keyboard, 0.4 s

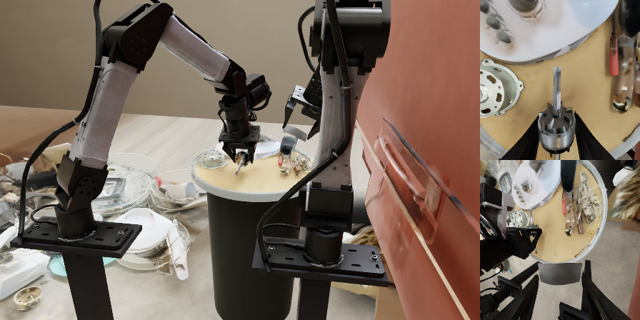R 140 252 803, -31 89 33, 91 37 -16, 59. L 10 363 886, 13 94 30, 97 -6 -23, 42. Camera 404, 0 38 92, 100 0 0

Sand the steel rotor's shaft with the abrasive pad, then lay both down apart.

R> x41 L> x42
